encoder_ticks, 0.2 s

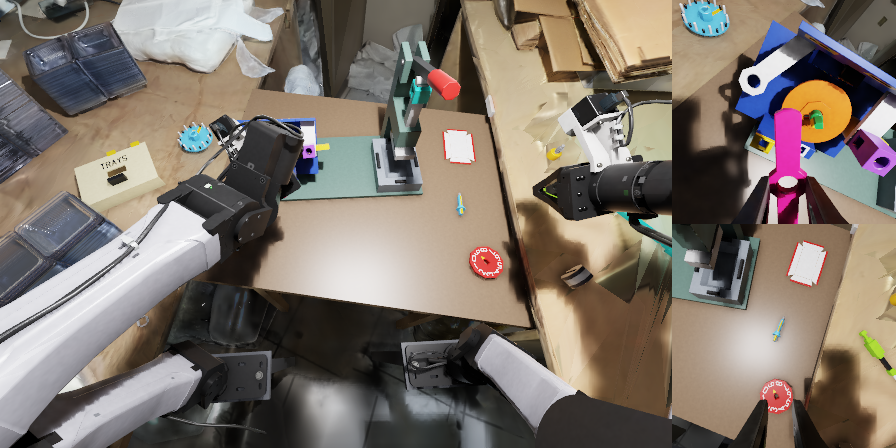R joints -37 69 74 -72 -22 -43, 242 -332 227, 51 9 -85, 18 -98 0, 19. L joints -33 76 52 -27 -27 -54, 336 112 153, 72 8 -69, 38 -87 30, 26. Camera 32 10 599, 41 -4 -91, -6 -100 1
1622,2829,2887,1228,1801,1554,19,1675,2907,2644,1743,1744,1437,26

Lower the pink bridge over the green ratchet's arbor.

1622,2829,2887,1228,1801,1554,19,1689,2949,2683,1821,1757,1461,0
